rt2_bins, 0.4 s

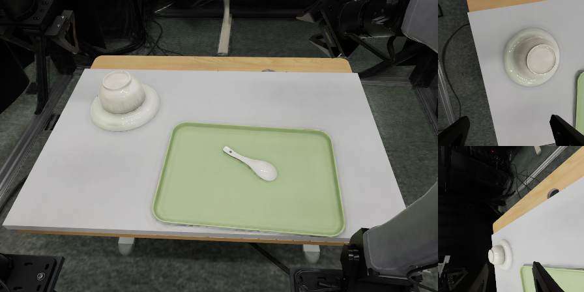R 415 -241 246, 71 50 -50, -17 -57 -80, 51. L 394 273 213, 24 -8 -97, -15 -99 5, 92. Camera -142 -105 562, 63 5 -78, 5 -100 -3

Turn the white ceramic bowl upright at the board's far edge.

0 97 181 119 230 136 178 114 151 89 84 134 145 117 0
